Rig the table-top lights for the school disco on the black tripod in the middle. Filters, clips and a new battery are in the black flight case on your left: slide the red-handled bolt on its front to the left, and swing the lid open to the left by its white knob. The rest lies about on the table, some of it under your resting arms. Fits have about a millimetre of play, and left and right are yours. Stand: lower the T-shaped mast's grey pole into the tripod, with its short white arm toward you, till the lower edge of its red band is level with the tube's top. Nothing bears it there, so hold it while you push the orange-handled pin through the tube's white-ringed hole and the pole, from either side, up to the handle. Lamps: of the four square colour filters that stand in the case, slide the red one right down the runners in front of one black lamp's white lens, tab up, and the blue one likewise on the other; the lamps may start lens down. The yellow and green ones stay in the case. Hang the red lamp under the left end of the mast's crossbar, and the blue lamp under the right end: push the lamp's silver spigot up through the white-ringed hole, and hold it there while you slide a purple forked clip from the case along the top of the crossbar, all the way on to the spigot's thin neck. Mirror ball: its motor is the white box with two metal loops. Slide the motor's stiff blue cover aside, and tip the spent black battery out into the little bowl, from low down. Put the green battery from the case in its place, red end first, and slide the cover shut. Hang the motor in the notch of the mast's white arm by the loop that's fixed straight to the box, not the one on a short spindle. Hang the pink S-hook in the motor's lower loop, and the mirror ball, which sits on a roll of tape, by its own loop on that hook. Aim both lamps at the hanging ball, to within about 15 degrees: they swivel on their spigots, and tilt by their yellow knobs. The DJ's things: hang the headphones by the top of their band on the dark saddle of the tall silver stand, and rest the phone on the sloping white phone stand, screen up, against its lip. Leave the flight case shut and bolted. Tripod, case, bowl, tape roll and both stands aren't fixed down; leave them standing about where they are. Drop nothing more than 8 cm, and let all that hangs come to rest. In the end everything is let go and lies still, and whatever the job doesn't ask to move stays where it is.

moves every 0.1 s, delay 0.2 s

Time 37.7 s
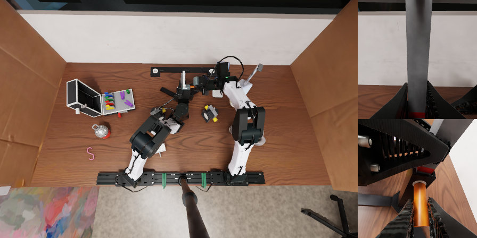C571 R517692363412545516499465594015 L506679365499486599600500501020

R500499500500500501540 L499500501499499500515
R500497501501500501521
R515490499502500504514 L504500485501499499500
R531483497502500507500 L510500469504500499500
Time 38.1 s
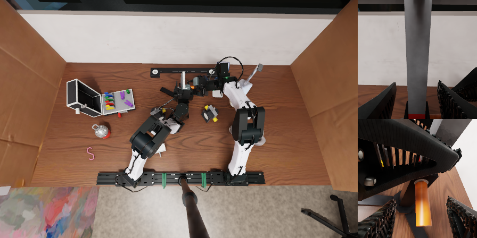C571 R517692362412546516499466594071 L506679365499486599600500501050

R538484490500500508500 L506498458504503501500
R542488488501502508500 L500499457501505505500
R532498472497502504500 L475496471495512510500
R523506457492502500500 L459494483491520513500
